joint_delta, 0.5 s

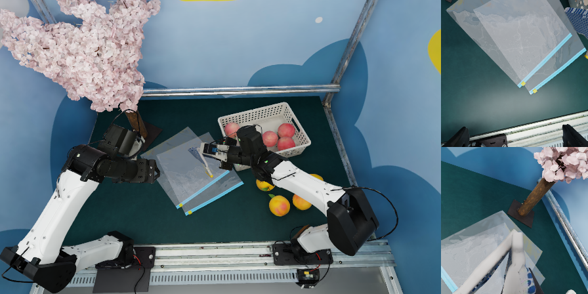R joints 39 77 53 2 -25 -40, 285 12 243, 40 84 -36, 86 -20 47, 7. L joints -26 62 79 -82 2 -22, 193 206 259, 35 -21 -91, -12 -98 18, 80. Camera -194 -35 966, 56 0 -83, -2 -100 -2

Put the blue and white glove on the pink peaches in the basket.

R417513591338719116493 L611457439511440626511
